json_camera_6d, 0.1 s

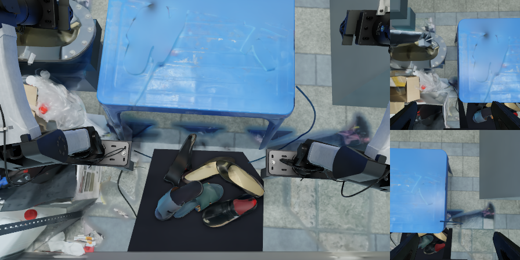R 375 -225 701, 2 -31 95, 100 3 -1, 92. L -326 -264 708, 2 -31 95, 100 7 0, 92. Camera 1455, 0 -20 -98
{"right": {"position": [0.375, -0.225, 0.701], "rotation": [0.023, -0.950, -0.311, 1.000, 0.028, -0.010], "gripper": 0.092}, "left": {"position": [-0.326, -0.264, 0.708], "rotation": [0.068, -0.949, -0.309, 0.997, 0.072, -0.001], "gripper": 0.092}}

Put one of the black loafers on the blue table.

{"right": {"position": [0.375, -0.225, 0.701], "rotation": [0.023, -0.950, -0.311, 1.000, 0.028, -0.010], "gripper": 0.092}, "left": {"position": [-0.319, -0.257, 0.716], "rotation": [0.070, -0.953, -0.295, 0.997, 0.072, 0.004], "gripper": 0.092}}
